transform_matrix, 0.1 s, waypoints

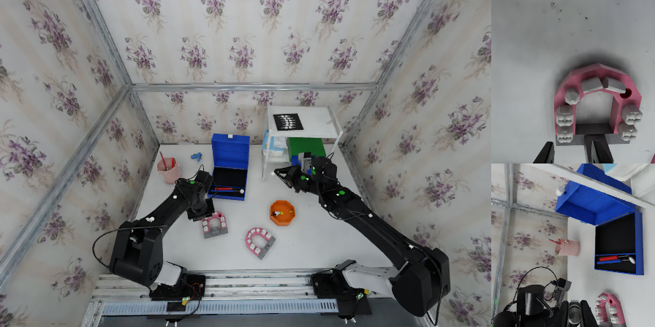R 332 -74 278, 63 69 -36, -1 -45 -89, 10. L 244 223 84, 7 -4 -100, 26 -96 6, 31. Camera -119 65 882, 63 -2 -77, -1 -100 1
right matrix: 0.776 -0.012 0.631 0.332 -0.567 -0.451 0.689 -0.074 0.277 -0.892 -0.357 0.278; gripper: 0.010
left matrix: 0.964 0.257 0.070 0.244 0.260 -0.965 -0.039 0.223 0.058 0.056 -0.997 0.084; gripper: 0.031

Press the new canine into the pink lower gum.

right matrix: 0.927 -0.015 0.375 0.301 -0.375 -0.031 0.926 -0.006 -0.002 -0.999 -0.034 0.274; gripper: 0.005
left matrix: 0.875 0.372 0.310 0.244 0.472 -0.801 -0.369 0.183 0.111 0.470 -0.876 0.164
